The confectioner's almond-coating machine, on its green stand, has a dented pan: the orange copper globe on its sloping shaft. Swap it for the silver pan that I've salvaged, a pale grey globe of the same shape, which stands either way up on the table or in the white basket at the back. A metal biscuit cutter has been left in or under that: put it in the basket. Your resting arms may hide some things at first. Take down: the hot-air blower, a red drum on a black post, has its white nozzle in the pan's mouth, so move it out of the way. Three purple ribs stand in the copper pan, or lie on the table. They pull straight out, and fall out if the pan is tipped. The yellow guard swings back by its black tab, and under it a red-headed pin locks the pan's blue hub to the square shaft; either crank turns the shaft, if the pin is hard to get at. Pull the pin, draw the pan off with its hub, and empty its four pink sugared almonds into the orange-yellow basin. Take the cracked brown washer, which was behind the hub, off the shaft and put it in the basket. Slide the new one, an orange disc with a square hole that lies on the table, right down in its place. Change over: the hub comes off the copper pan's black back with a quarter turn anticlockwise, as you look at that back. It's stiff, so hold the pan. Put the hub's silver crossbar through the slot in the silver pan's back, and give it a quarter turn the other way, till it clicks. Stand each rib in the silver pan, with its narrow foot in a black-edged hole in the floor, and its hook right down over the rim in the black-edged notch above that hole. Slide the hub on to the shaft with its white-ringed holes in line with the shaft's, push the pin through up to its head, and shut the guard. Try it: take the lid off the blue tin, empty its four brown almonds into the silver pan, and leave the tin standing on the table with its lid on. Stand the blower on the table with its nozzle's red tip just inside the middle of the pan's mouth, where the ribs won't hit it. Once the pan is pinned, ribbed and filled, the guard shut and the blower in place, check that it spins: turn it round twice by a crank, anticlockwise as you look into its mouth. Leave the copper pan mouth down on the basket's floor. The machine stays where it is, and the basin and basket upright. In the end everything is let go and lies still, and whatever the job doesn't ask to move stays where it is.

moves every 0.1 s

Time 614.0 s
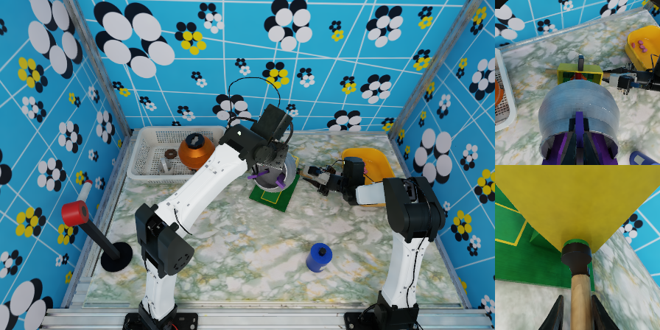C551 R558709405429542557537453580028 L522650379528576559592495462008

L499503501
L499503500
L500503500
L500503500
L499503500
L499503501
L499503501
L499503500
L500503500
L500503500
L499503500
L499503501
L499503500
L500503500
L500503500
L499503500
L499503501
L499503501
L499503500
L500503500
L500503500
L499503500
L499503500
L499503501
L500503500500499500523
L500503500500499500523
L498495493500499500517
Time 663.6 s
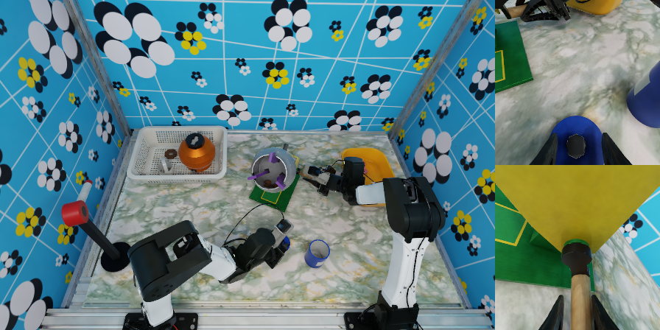C551 R558709405429542557537453580028 L533711341565553554564500423045

L504498506503498500500
L503499506503498500500
L501501504502499500500
L499503503500499501500
L497506500
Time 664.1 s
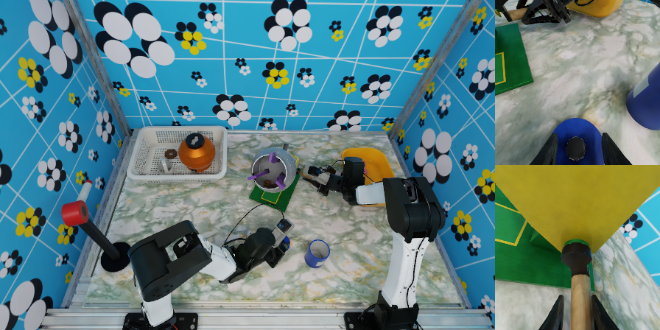C551 R558709405429542557537453580028 L534710341566552554564500423045

L496507499498500502500
L496507499
L495507499
L495507500
L495506500
L495506501
L495506501
L495506501
L495506500
L496506500
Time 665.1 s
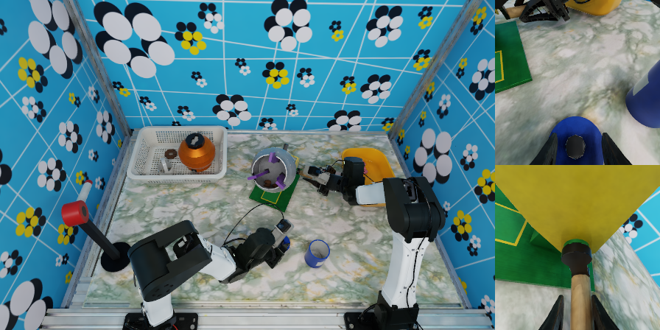C551 R558709405429542557537453580028 L533711341566553554563500423045

L496505500
L497504501
L497504501
L497504501
L497504501
L497504501
L497504501
L497504501
L498504500
L498503500
L499503500
L499503500
L500502500
L500502500
L500502499
L500502500
L500502500
L500502500
L500502500
hold
L500502500
L500502500
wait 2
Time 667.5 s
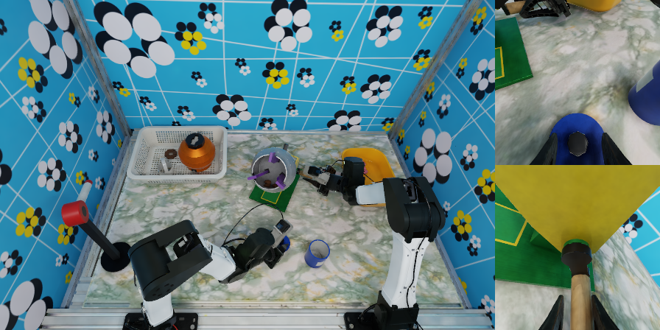C551 R558709405429542557537453580028 L533712341565554553564500423045

hold
hold
hold
hold
L501500500501499499460
L502500500502498499460
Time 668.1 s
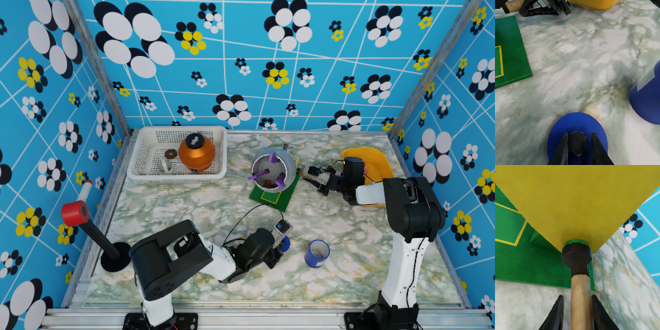C551 R558709405429542557537453580028 L533713341565554554564500423021

L504484501503498499476
L505469503502498498482
L504458488502500498482
L503448475503501497482
L509440462503502495490
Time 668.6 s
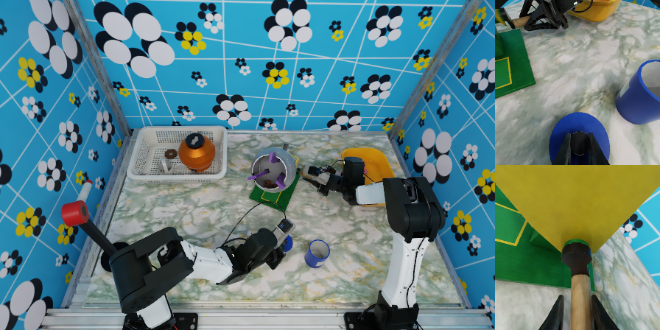C551 R558709405429542557537453580028 L533705338565553555564501423019

L512440457502502496490
L517454462500500499490
L520466471499499501490
L515480482499497502490
L514490494499497502490
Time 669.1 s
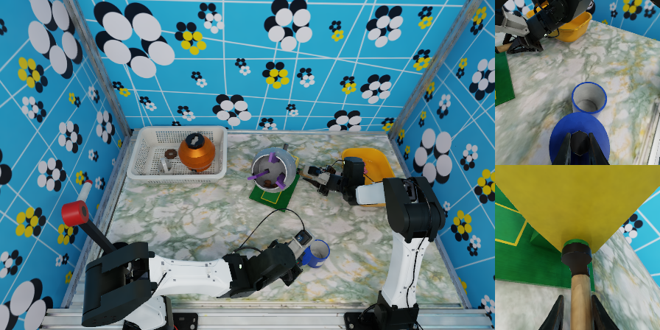C551 R558709405429542557537453580028 L542688322569551551559500419019

L515495501499497500490
L518495505
L517492505
L516489506502499497490
L514488507502499496490
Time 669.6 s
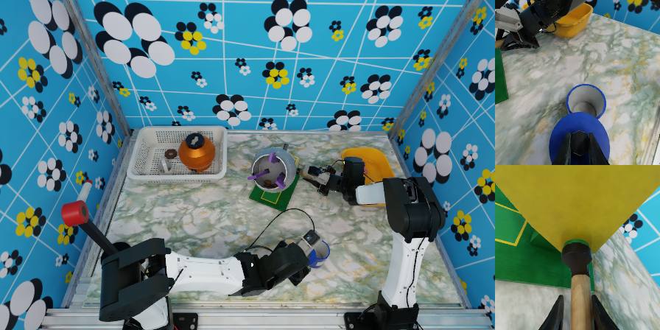C551 R558709405429542557537453580028 L546691323567555551560501420019

L512488506502499496490
L510486504502499496490
L509484503502500495490
L508483503502500495490
L507484503502500495490
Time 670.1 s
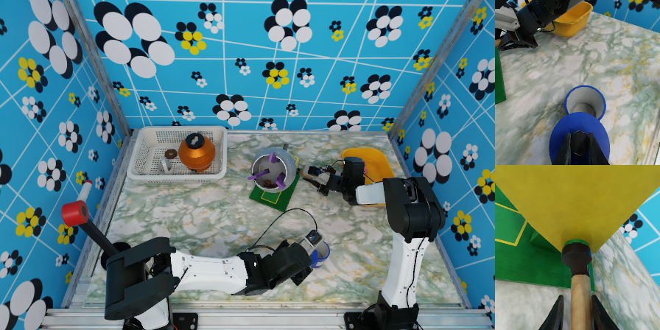C551 R558709405429542557537453580028 L547691323566555551560501420019

L505486502502500496490
L503489502501500497490
L501490502
L500491501500500498490
L500491501
L500491501
L501490501500500497490
L502490501500500497490
L502490501500500497490
L502490500501501497490
L502489500501501497490
L502490500501501497490
L502489500500500497490
L502489500500500497490
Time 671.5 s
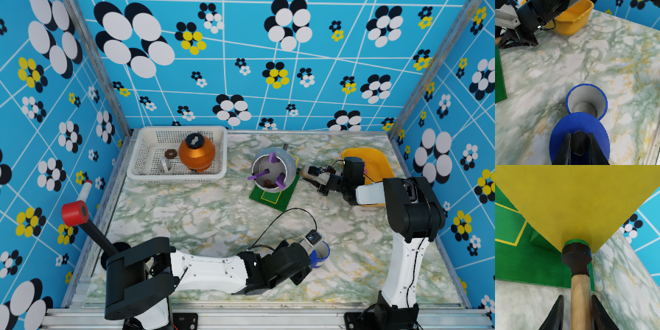C551 R558709405429542557537453580028 L547692323565556551560502420019

L502489500501500497490
L502489501501500496490
L503489501501500496490
L503489501501501496490
L503488501501500496490
L503489501501500496490
L503488500501500496490
L503488500501500496490
L503488500501500496490
L503488500501500496490
L503488500501501496490
L503489501501500496490
L503490500501500496490
L503491500501500497490
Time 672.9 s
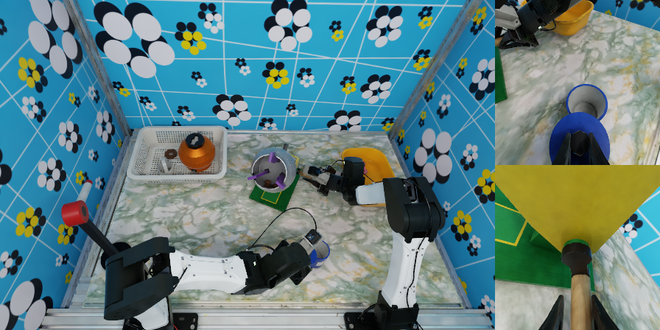C551 R558709405429542557537453580028 L547691323566556551560502420019

L502491500501501497490
L502491500
L513487505500501501490
L524484509499501504490
L531486513497501508490
L528499513495501513490
L515517508495501516490
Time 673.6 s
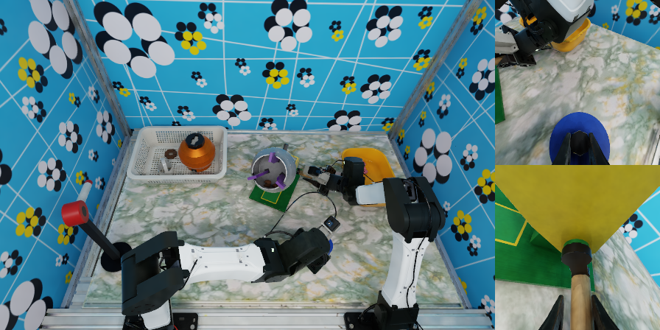C551 R558709405429542557537453580028 L557682327566556551561501420019

L506525504495501516490
L498529499496501513490
L497527499497501509490
L499522500499501506490
L501520500499501504490
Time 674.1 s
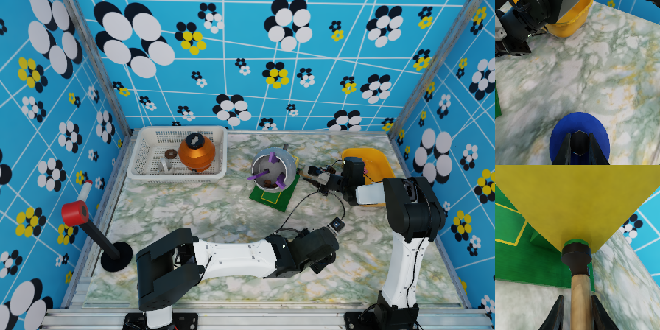C551 R558709405429542557537453580028 L558689328558565548560505420019

L500517500499501503490
L500514500
L503509502
L506506504
L507506504
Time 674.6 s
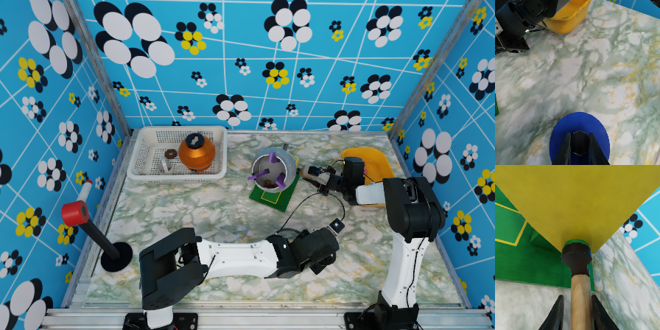C551 R558709405429542557537453580028 L559691328558566548560505420019

L509504504
L509503502
L508504502
L503507502502501499490
L498509502504500496490
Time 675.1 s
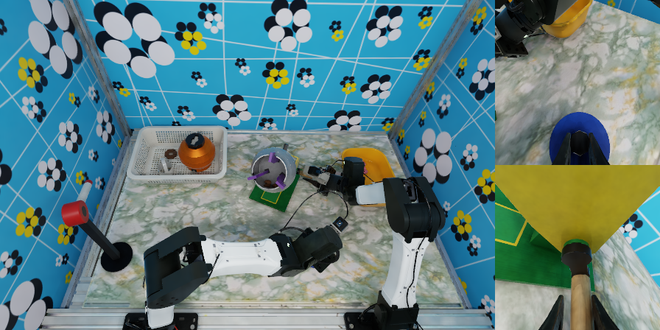C551 R558709405429542557537453580028 L561691329559565548560505420019

L497510500505501492490
L498506498506501489490
L498501498507501488490
L498501498507500488490
L498503499505500492490
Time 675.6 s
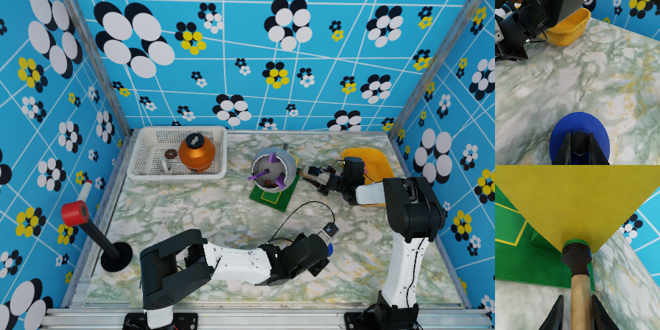C551 R558709405429542557537453580028 L560693329568553551560500420019

L497506500504500497490
L497506500
L498506500
L498506500
L498506500
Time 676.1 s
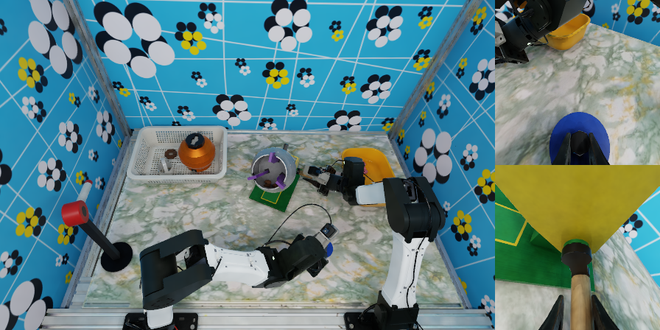C551 R558709405429542557537453580028 L560693329569550552560500420019

L498506500
L496508500500499503490
L494510500499499503490
L495510500498499503490
L495510500498500503490
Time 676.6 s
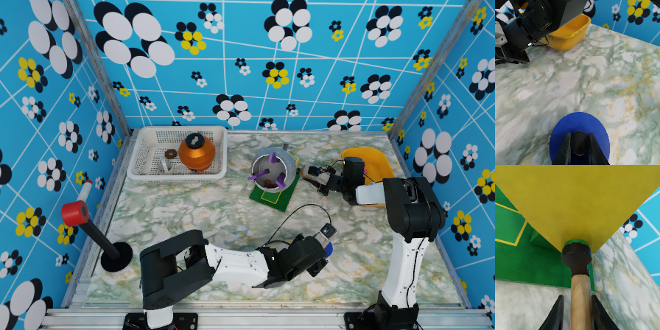C551 R558709405429542557537453580028 L560693329569550552560500420019

L495510499498500504490
L496510498498500504490
L496510498498500503490
L496510498498500503490
L496510498498500504490
L496510498498500504490
L496510498498500503490
L496510498498500503490
L496510498498500503490
L496510498498500504490
L496510498498500503490
L496510498498500503490
L496510498499500504490
L496510498499500504490
L496510498498500504490
L496510499498500503490
L496510498498500503490
L496510498498500504490
L496510498498500504490
L496510498499500504490
L496510498499500504490
L496510498498500504490
L496510499498500503490
L496505498498500504490
L497501497498499505490
L497495497498499505490
L496490498498499505490
L496485499499499504490
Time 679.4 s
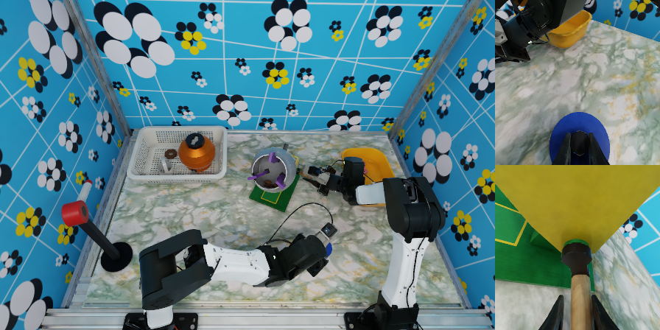C551 R558709405429542557537453580028 L559693329567553552560502420019

L497479499
L500473499
L502466500
L503469500501499497490
L503475500501499497490
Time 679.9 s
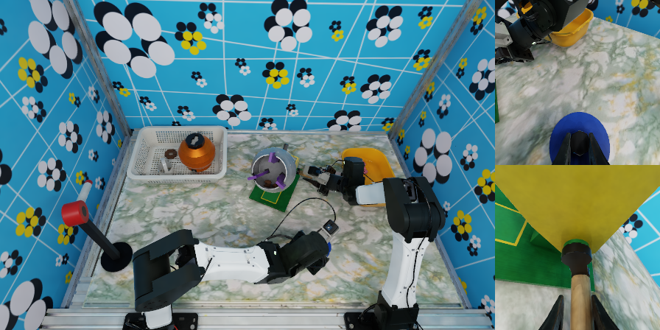C551 R558709405429542557537453580028 L558690329565556552561503421019

L496484497
L489489494
L484489491500500497490
L482489490500500497490
L484487491501500496490
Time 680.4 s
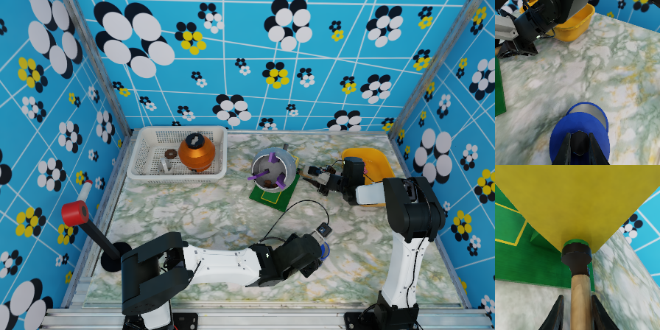C551 R558709405429542557537453580028 L552690327564557552560504420019

L485488491501500496490
L485489492501499496490
L487489493501499495490
L493493496501499495490
L499496498501499495490
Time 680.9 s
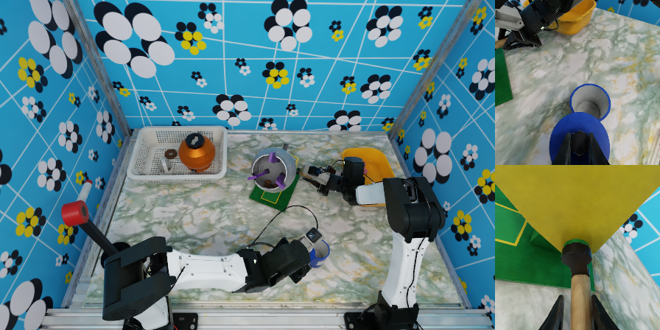C551 R558709405429542557537453580028 L546691324564557552560504420019

L503498499500499495490
L504499500500499496490
L504499499500500496490
L504499499
L503499499
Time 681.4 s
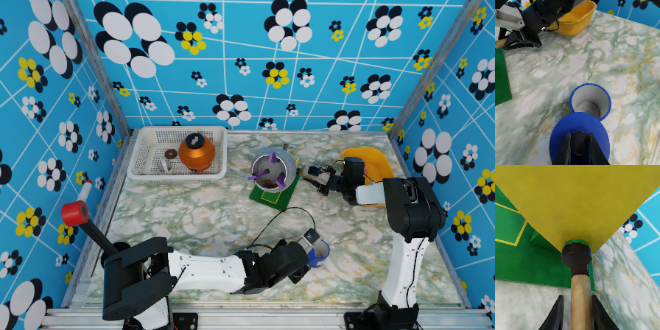C551 R558709405429542557537453580028 L546691324565555552561503421019

L504498499
L504498499
L504494500500500497490
L505490501500501496490
L505490501500501496490
L505490500500501496490
L506490499500501496490
L506490499500501496490
L506491499500501496490
L506490499500501496490
L506491499500501496490
L506491500500501496490
L505491500500501496490
L505491500500501496490
L505491499500501496490
L505492499500501496490
L505492499500501496490
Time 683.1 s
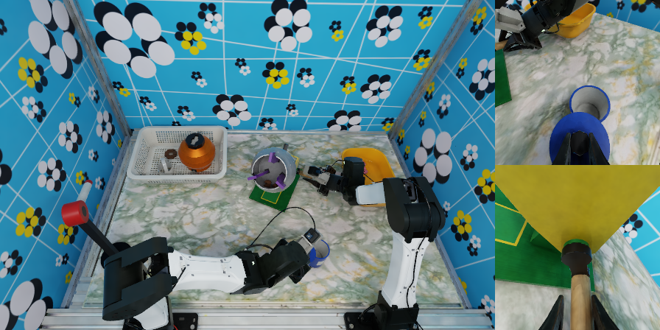C551 R558709405429542557537453580028 L546691324566554552561503421019

L505492499500501497490
L505493499500501497490
L504493499500501497490
L504493499500501497490
L504493499500501497490
L504493499500501497490
L504493499500501497490
L504493499
L503494499
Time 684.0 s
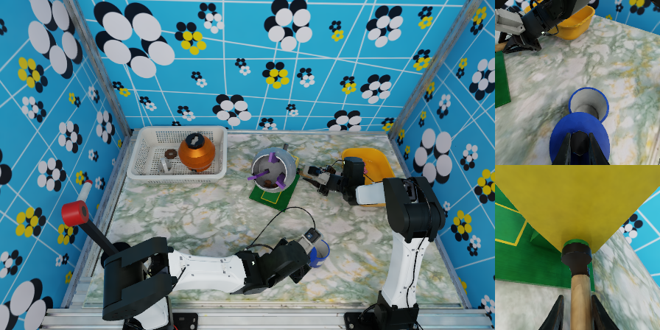C551 R558709405429542557537453580028 L547690324567554552560502420019

L503495499
L502495500
L502495500
L511496503497500504490
L520497506495500509490
L527498509493499513490
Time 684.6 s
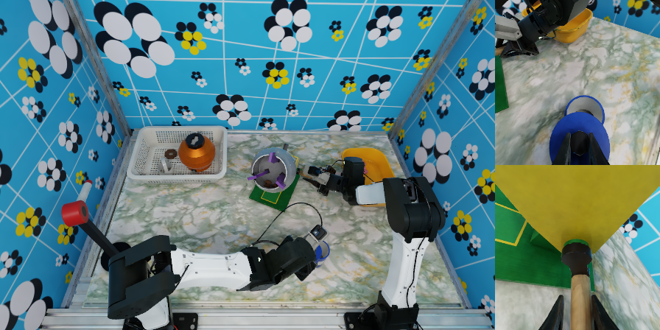C551 R558709405429542557537453580028 L552687325566555551560502420019

L524507509492499516490
L511518506492499517490
L502524504493499516490
L495527502495499512490
L494527501496499509490
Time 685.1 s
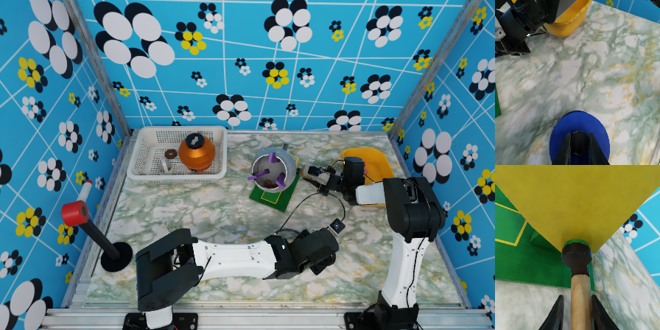C551 R558709405429542557537453580028 L558689327558566548559505420019

L496522501497499506490
L498521502498499504490
L498518502498499503490
L497515502498499503490
L500509503498499502490
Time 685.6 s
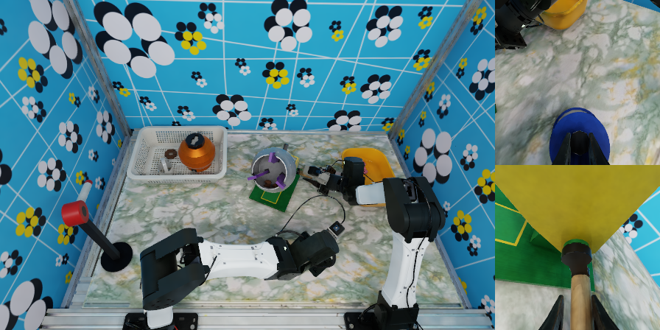C551 R558709405429542557537453580028 L558693327557567547559506420019

L503505505
L505505505
L507504505499500502490
L506504504
L505504504
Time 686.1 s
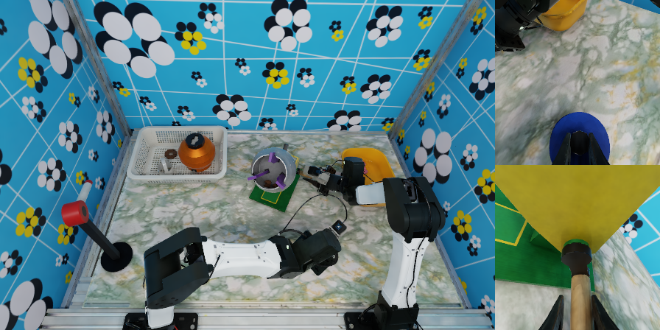C551 R558709405429542557537453580028 L560693328557567547559506420019

L501506504501499499490
L497508504503499496490
L496509502504499493490
L495508500505499491490
L496504500506500490490
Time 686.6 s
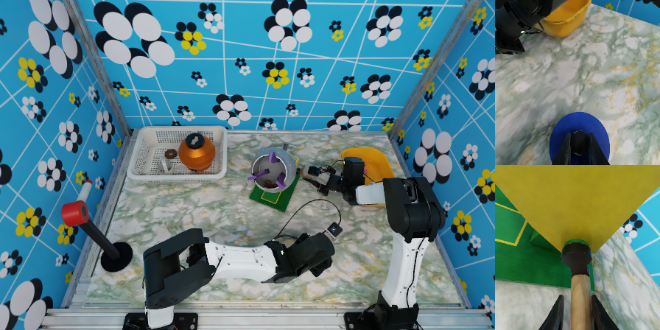C551 R558709405429542557537453580028 L560694328563560549560502420019

L495504500506499490490
L495506501504499494490
L495508501503499498490
L495509501
L495509501
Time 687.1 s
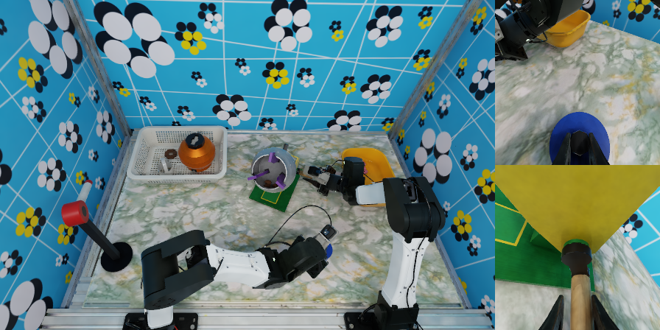C551 R558709405429542557537453580028 L560695328569551552560500420019

L495509501500499504490
L495510500500499504490
L495510500500499504490
L495507501500499503490
L495505503
L495505503
L495505501
L496505500
L496505500
L496505501
L496505500
L496505500
L496505500
L496505501
L496505501
L496505500
L496505500
L496505500
L496505500
L496505500
L496505500
L496504500
L496504500
L496504501
L496504501
L496504500
L496504500
L496504500
L496504500
L496504500
L497504500
L497504500
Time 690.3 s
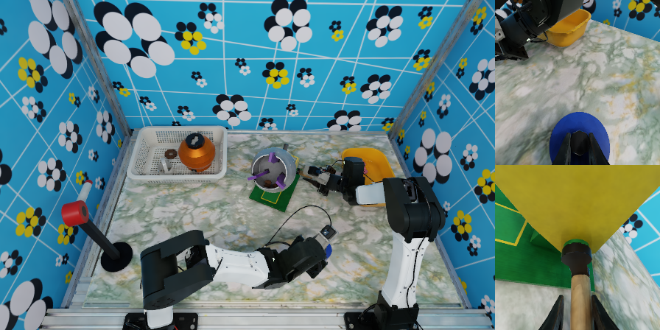C551 R558709405429542557537453580028 L559695328568551552560501420019

L498504500
L498504500
L498505500500500501527
L498506500500500502527
L493498495499500502522
L491485491
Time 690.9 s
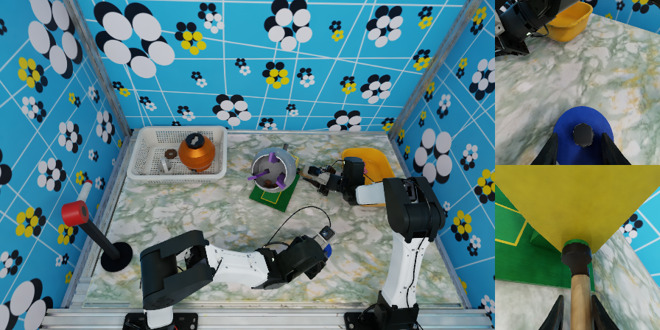C551 R558709405429542557537453580028 L557696328566554552561502420044

L486476488
L486468487
L494472490500500497500
L499483494500499497500
L502494498
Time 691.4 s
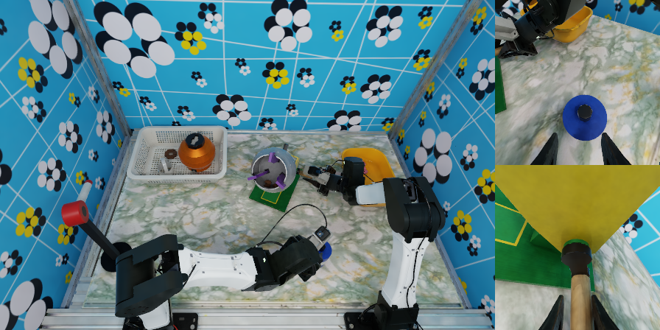C551 R558709405429542557537453580028 L552689325565556552560504420044

L504495499499499497500
L507490500500500494500
L509486502500501493500
L509486502500501492500
L509486501500501492500
L510486499500501492500
L510486499500501492500
L510486500500501492500
L510486500500501492500
L510486500500501492500
L510486500500501492500
L510486500500501492500
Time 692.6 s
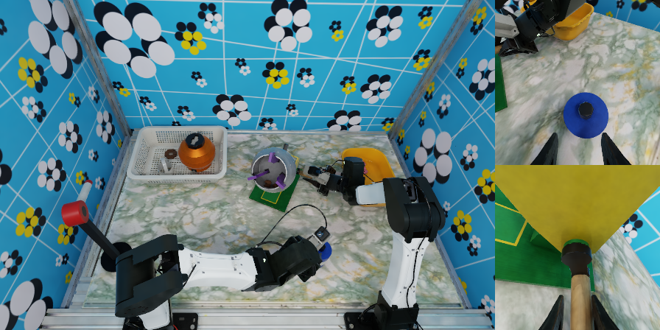C551 R558709405429542557537453580028 L552689325564556552561504421044

L509487499500501493500
L507490499500501495500
L505493499500501496500
L504494500
L503495500
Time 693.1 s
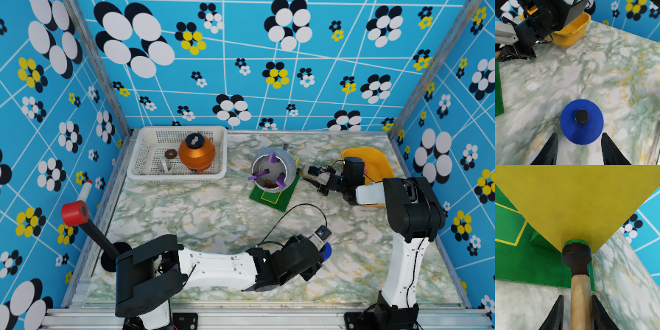C551 R558709405429542557537453580028 L553688325567553552560502420044

L502496500
L502496500
L502497500
L501497500
L502497500
L501497500
L501497500
L501497500
L501497500
L501497500
L501497500
L485494502499497501500
L468491504498493502500
L444484507496490503500
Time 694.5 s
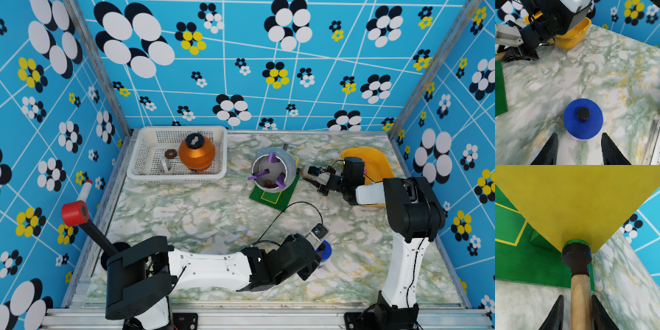C551 R558709405429542557537453580028 L549684325568552552561500421044

L427481510495487504500
L418483510494486506506
L416487507493487507506
L415493505493487509508
L414497503492488511505
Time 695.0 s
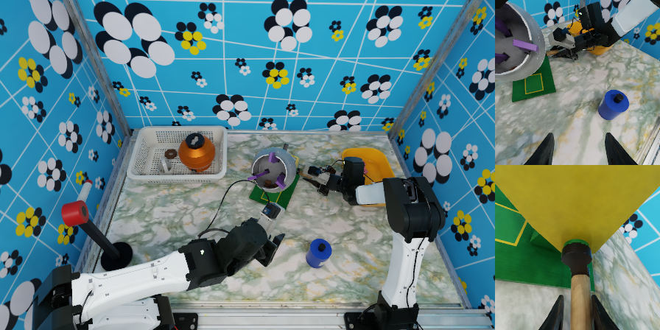C551 R558709405429542557537453580028 L519667329561550562574493433053

L415495501492488511507
L416492499492489510505
L417490496491488509508
L419486494492489509506
L421487489492488509508
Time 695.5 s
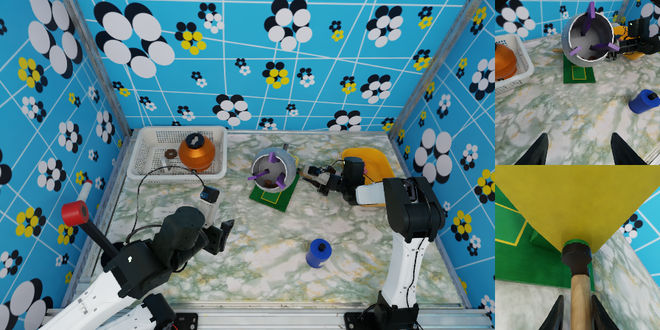C551 R558709405429542557537453580028 L484655332544552573588491453065

L423489486491488509506
L427489481490487510509
L431488478490487509506
L437485475491486508510
L443484474491486506507
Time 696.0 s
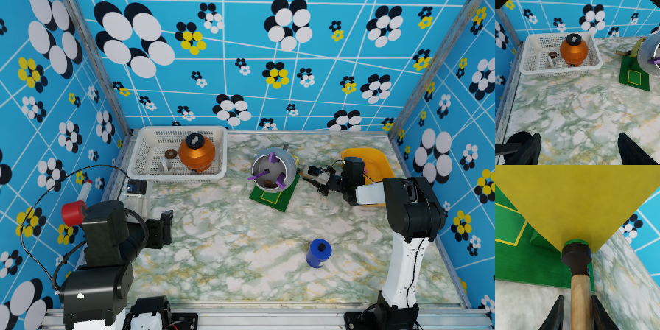C551 R558709405429542557537453580028 L446644329505556583600499495079

L450485475493489504506
L453486479495490501500
L455489482500494499500
L457488487506497499500
L451499497511501497500
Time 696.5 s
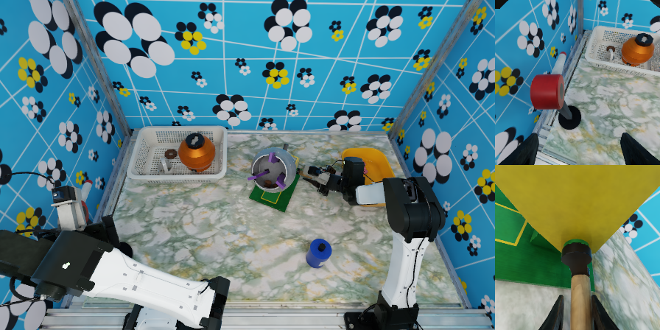C551 R558709405429542557537453580028 L415638318472560575595504532083

L443509506515502496500
L462509511513505497500
L478503509509504499500
L494494507506503501500
L502493505505503500500
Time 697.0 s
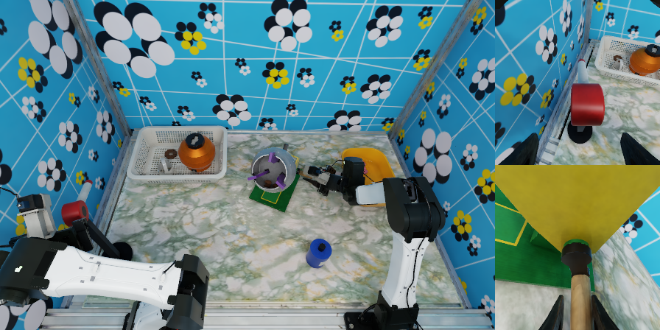C551 R558709405429542557537453580028 L402642319474554580595500531083

L505495504505503500500
L506496504505503500500
L505497504504503499500
L505499504503503498500
L503501503503503496500
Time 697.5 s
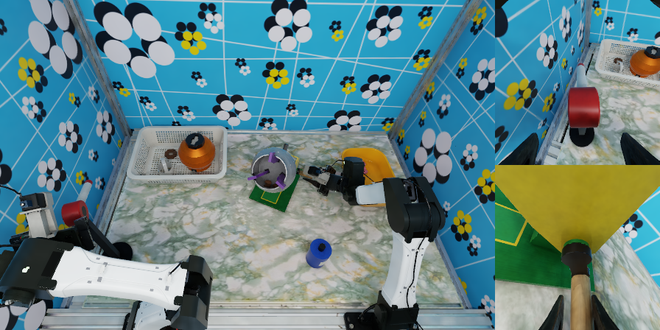C551 R558709405429542557537453580028 L403640319472551581595503530083

L503501503503503496500
L503501503503503496500
L503501503503502496500
L503501503503502496500
L503501503503502495500
L503502503503502495500
L503502503503502495500
L503502503503502495500
L503502503503502495500
L503502503503502495500
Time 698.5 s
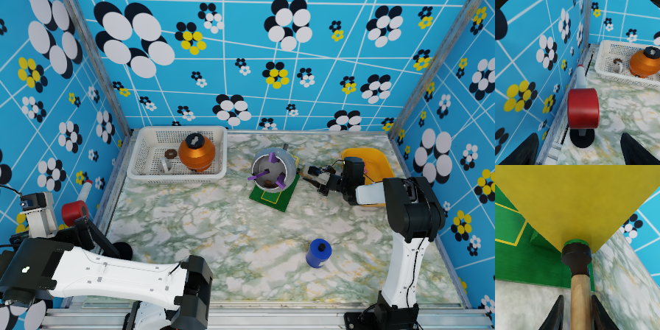C551 R558709405429542557537453580028 L403640320473550582596504529083

L503502502502502495500
L503502501501501496500
L502502501501501497500
hold
hold
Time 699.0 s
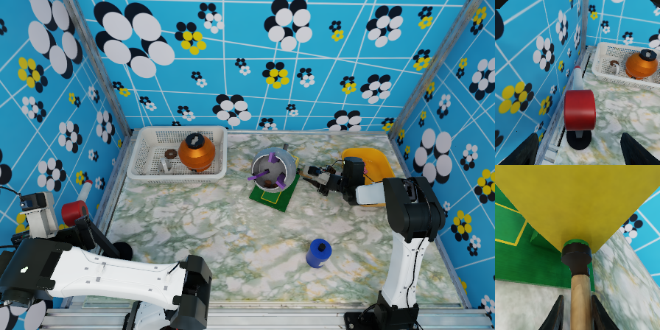C551 R558709405429542557537453580028 L404640320475549583596501528083

hold
hold
L499509506499500498500
L497516512498499497500
L495517517498498498500
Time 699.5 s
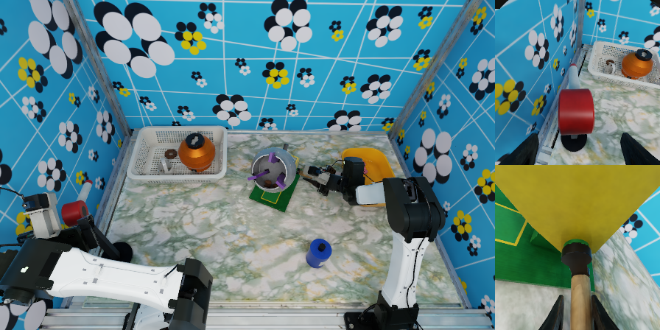C551 R558709405429542557537453580028 L405644323480550584597496526083

L490512517497496501500
L485506515498494504500
L483505513499494505500
L483504510499494504500
L485502508499494505500
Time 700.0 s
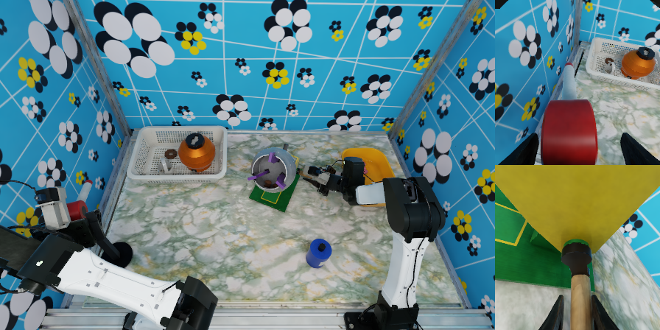C551 R558709405429542557537453580028 L404649329481552584597494525083

L486499508499495505500
L488500507499495505500
L488500507499495505500
L489500505499495504500
L490498503500496505500
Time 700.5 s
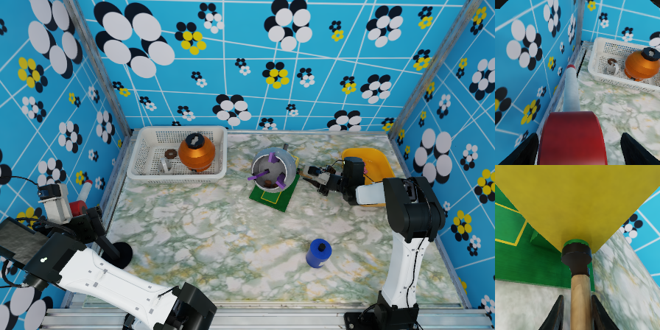C551 R558709405429542557537453580028 L402651332480552583596495527083

L491496501500496505500
L492496500500496504500
L493495500499497504500
L494492500500498505500
L493490500501498506500
L493490500501498506500
L494490500501498506500
